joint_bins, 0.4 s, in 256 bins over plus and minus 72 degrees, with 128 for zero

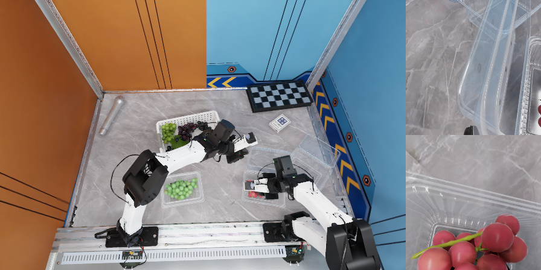R joints 10 60 23 -33 -27 -78, 174 -197 35, 19 49 -85, 98 0 22, 29. L joints -49 118 84 -9 28 23, 298 -159 123, 7 -80 -60, -100 -9 1, 0. Camera -107 22 976, 50 0 -86, -3 -100 -1

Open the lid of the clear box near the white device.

128 127 128 128 128 128 61 128 128 127 129 127 127 0
